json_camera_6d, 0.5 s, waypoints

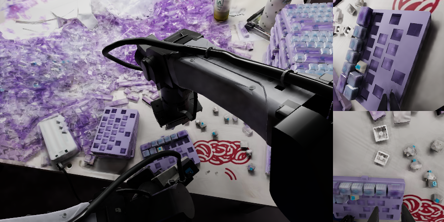R 26 31 555, 7 48 87, 92 -37 13, 24. L -15 154 543, 21 -22 95, 61 79 4, 2. Camera 571, -7 -50 -86
{"right": {"position": [0.026, 0.031, 0.555], "rotation": [-0.386, -0.796, 0.467, 0.920, -0.369, 0.130], "gripper": 0.024}, "left": {"position": [-0.015, 0.154, 0.543], "rotation": [0.762, -0.574, -0.300, 0.611, 0.790, 0.043], "gripper": 0.002}}

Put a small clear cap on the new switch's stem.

{"right": {"position": [0.088, -0.029, 0.570], "rotation": [-0.492, -0.754, 0.435, 0.869, -0.458, 0.189], "gripper": 0.024}, "left": {"position": [-0.017, 0.166, 0.548], "rotation": [0.779, -0.565, -0.272, 0.590, 0.807, 0.012], "gripper": 0.002}}
